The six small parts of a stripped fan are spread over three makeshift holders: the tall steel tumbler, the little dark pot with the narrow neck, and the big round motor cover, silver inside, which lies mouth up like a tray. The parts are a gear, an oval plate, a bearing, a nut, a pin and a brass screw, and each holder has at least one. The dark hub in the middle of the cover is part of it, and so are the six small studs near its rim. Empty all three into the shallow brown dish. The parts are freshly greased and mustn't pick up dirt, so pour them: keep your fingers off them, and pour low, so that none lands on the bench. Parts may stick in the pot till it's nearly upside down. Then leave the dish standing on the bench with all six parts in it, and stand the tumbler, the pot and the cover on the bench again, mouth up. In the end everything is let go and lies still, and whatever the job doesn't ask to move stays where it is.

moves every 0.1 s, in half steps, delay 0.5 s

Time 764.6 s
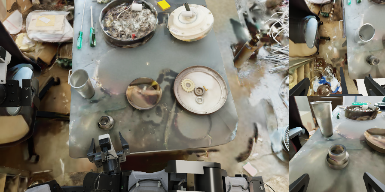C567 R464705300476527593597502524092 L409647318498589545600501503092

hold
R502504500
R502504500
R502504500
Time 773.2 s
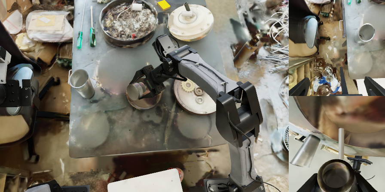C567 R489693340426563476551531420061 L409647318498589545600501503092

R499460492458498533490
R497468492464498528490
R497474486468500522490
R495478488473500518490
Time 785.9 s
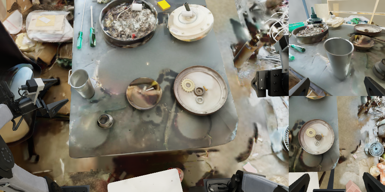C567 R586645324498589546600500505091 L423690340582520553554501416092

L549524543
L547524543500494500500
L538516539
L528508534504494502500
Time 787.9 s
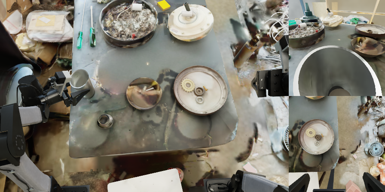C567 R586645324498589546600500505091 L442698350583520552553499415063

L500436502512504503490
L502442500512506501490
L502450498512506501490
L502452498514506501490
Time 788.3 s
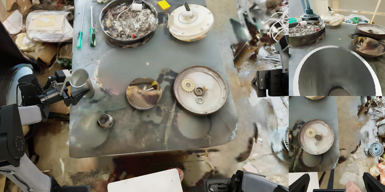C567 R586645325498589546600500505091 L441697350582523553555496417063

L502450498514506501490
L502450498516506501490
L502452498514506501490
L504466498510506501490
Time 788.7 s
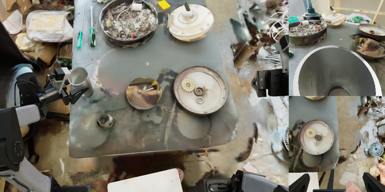C567 R586645325498589546600500505091 L441696351581524553556495417063

L504484496504506498490
L504498494
L502504494
L502504496
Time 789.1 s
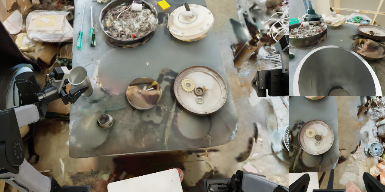C567 R586645325498589546600499505091 L441692351581523554556499417063

L500504498
L500504498
L500504500
L500504500
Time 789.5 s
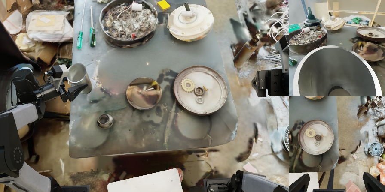C567 R586645325498589546600499505091 L441689351582521553554501416063

L500504500
L500504500
L500504500
L498504500
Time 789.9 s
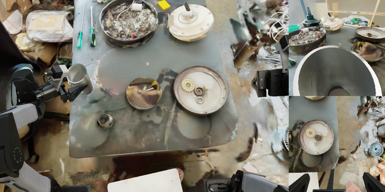C567 R586645325498589546600499505091 L442689350583521552553501415063

L498504500
L502522506499494514490
L503540510500488528490
L523548516503486548490
L545544519508488565490
L567526520515492579490
L574508527524494590490
L568500533530494596490
L558502534532492598490
L538514533530490600490
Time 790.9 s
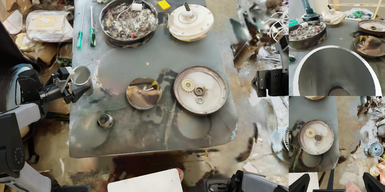C567 R586645325498589546600499505091 L445695351579531553554506416063

L524518532532488600490
L504520528531486602490
L492526526531486602490
L480526523528484598490
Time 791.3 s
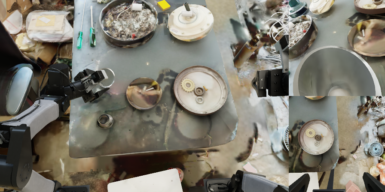C567 R586645325498589546600499505091 L463697351565554553541533415063

L475520518526484594490
L473500518525486584490
L475482520525486574490
L479474521524488562490
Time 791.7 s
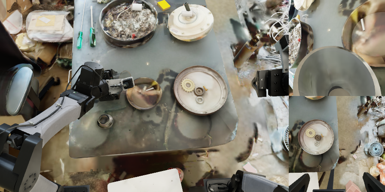C567 R586645325498589546600499505091 L474699352540569560517559421063

L481476519522488556490
L481482515519488549490
L481486513517488543490
L479486513515488539490
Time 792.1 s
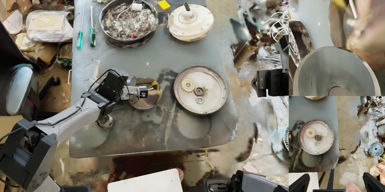C567 R586645325498589546600499505091 L477702352513574566491568427063

L479486513516488535490
L479484513516488533490
L481484511516488533490
L481484511516486533490
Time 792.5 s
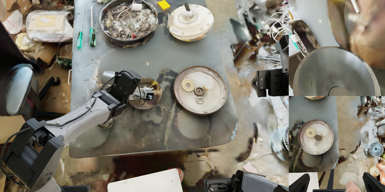C567 R586645325498589546600499505091 L479699352499570572476569432063

L479484511516486535490
L475480510517486541490
L471476508519486549490
L480470507520486555490
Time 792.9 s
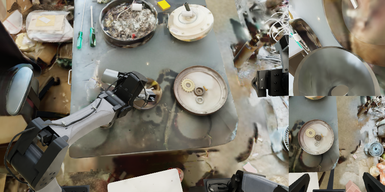C567 R586645325498589546600499505091 L479698352492567574468569434063

L490468503522488562490
L498466502522488560490
L500468500522490556490
L494472502519490545490
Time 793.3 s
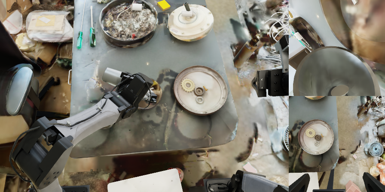C567 R586645325498589546600499505091 L479697352484563576462567437063

L488476501518488537490
L480484503514488529490
L478490503510488525490
L478494501509488523490
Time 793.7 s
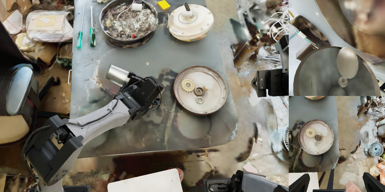C567 R586645325498589546600499505091 L483694352474554580448562441063

L480496501509488521490
L480496501509490519490
L480496501509490519490
L482496499509490517490
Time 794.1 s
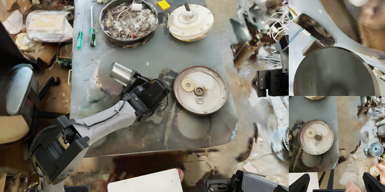C567 R586645325498589546600499505091 L484692352469548582442560444063

L484494499507492512490
L488490499507494509490
L492488501506496504490
L494490502
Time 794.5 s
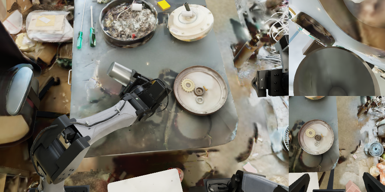C567 R586645325498589546600499505091 L484692353467546582441558444063

L498494502
hold
hold
hold
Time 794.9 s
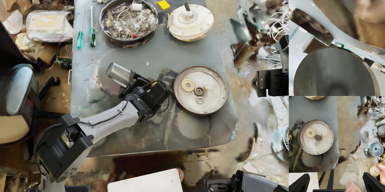C567 R586645325498589546600499505091 L482692352462543582439556443063

L508506501495504484490
L514516501490506469490
L512516503483508449490
L510510503479508428490
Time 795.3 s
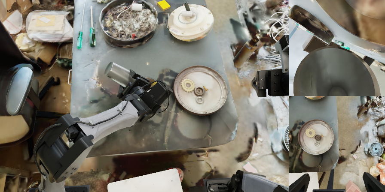C567 R586645325498589546600499505091 L482691352461541582439556443063

L496496504476506410490
L490480503475504398490
L502474500475504388490
L518472499474508380490
L525474492474512376490
L525468488474514374490
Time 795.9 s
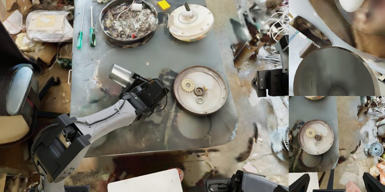C567 R586645325498589546600499505091 L483695353471554579447560440063

L515458485476514374490
L509446485478516372490
L489440483480516374490
L475436480482518377490
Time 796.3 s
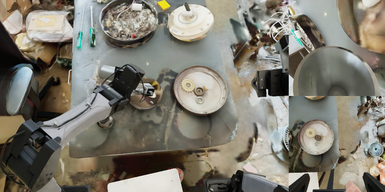C567 R586645325498589546600499505091 L476693354502572570482569429063

L463432478486518381490
L458430475489518387490
L458430475495518395490
L458434475496518402490
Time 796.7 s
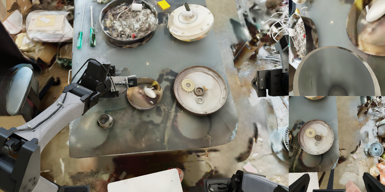C567 R586645325498589546600499505091 L469693354536572560519557420063

L462452475496518412490
L462474473493520421490
L470492470494518437490
L478500470499518450490
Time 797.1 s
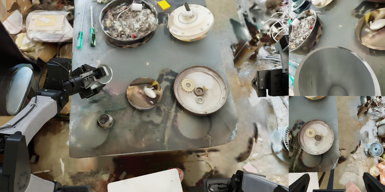C567 R586645325498589546600499505091 L456692354559557557544536418063

L496514468502518464490
L508530468502520474490
L516532467499520480490
L516526469501518484490
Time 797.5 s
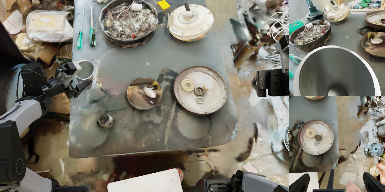C567 R586645325498589546600499505091 L443690355574533559558512420063

L514512469501516484490
L512514467497514486490
L512516465495512488490
L510516465493512488490
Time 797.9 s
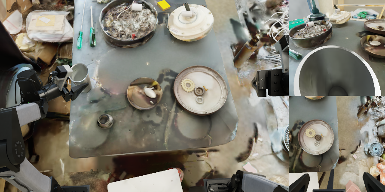C567 R586645325498589546600499505091 L440696354577527558559505419063

L510516465493512488490
L510516465491512487490
L510516465491512487490
L510516465491512487490
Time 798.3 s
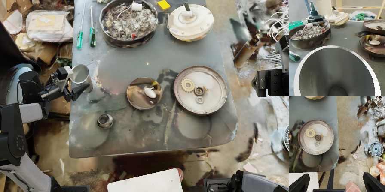C567 R586645325498589546600499505091 L441697355579524557557507418063

L510516467489512487490
L510516473489510489490
L509514479488508493490
L509514485488504495490
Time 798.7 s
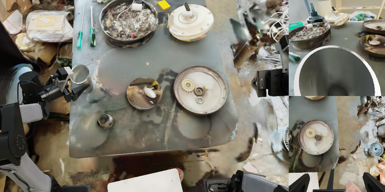C567 R586645325498589546600499505091 L441697355579523557557508418063

L505514490490502497490
L505512492492500497490
L502512496492500499490
L502512496492498499490
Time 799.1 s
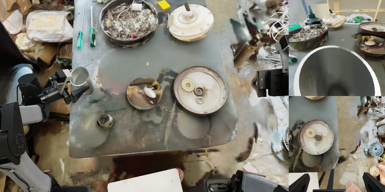C567 R586645325498589546600499505091 L441697352582520554554506416063

L500512498494498500490
L500510498494498500490
L500510498494498500490
L500510498494498500490
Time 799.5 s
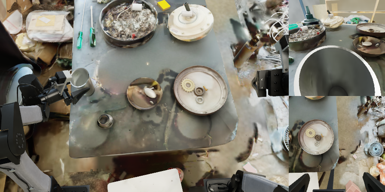C567 R586645325498589546600499505091 L442697351583519552552504415063

L498510498494498500490
L498510498494498500490
L498510498494498500490
L500510498494498500490
L500510498494498500490
R491498511508488499460 L500512496494500500530
R482494525516476499460 L501514492492500499530
R458516527520462501460 L497518480490504499526
R434540524522450505475 L491488485508508503500
R405566516522440507484 L467456484522508505500
R383572514526432508500 L444438474528508506500
R371578518529430510500 L430416471534506506500
